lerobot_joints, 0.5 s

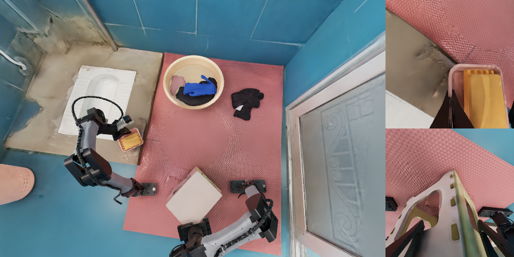R joints 119 105 94 -79 11 -73, -139 2 158, 17 9 -98, -21 98 5, 93. L joints 24 108 80 -69 29 86, 322 365 100, 9 -49 -87, -87 -46 17, 4. Camera 87 -14 975, 27 1 -96, -3 -100 -2
{"right_j1.pos": 119.1, "right_j2.pos": 105.4, "right_j3.pos": 94.2, "right_j4.pos": -79.2, "right_j5.pos": 10.9, "right_j6.pos": -72.6, "right_grip.pos": 100, "left_j1.pos": 23.9, "left_j2.pos": 108.1, "left_j3.pos": 79.7, "left_j4.pos": -69.3, "left_j5.pos": 28.9, "left_j6.pos": 85.9, "left_grip.pos": 4}

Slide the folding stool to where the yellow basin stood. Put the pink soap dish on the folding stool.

{"right_j1.pos": 105.4, "right_j2.pos": 101.4, "right_j3.pos": 88.4, "right_j4.pos": -79.1, "right_j5.pos": 14.8, "right_j6.pos": -83.2, "right_grip.pos": 99, "left_j1.pos": 20.3, "left_j2.pos": 104.6, "left_j3.pos": 87.1, "left_j4.pos": -83.2, "left_j5.pos": 34.3, "left_j6.pos": 73.3, "left_grip.pos": 0}
